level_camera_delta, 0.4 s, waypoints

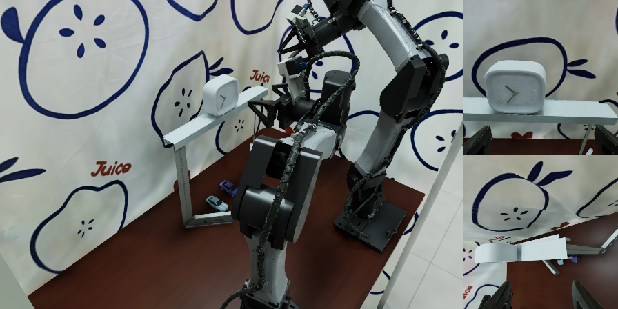R 144 349 894, -82 56 5, 50 69 53, 55. L 77 386 736, -77 1 64, 64 -4 77, 92. Camera 743, 0 60 80, 100 0 0

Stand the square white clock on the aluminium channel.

R500500500500500500501 L500502498499500501501
